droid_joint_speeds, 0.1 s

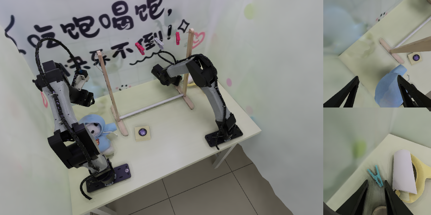R joints 25 132 90 -36 56 73, 469 -248 29, 45 -71 -54, -83 -56 4, 37. L joints 9 81 86 -76 16 41, 298 307 239, 36 -23 -90, -58 -82 -2, 79. Camera -295 157 878, 55 -20 -81, -35 -94 0

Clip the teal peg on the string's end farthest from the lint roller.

[0.01, 0.03, 0.03, -0.05, 0.04, 0.07, 0.61, 0.00, 0.00, 0.00, 0.00, 0.00, 0.00, 0.14]
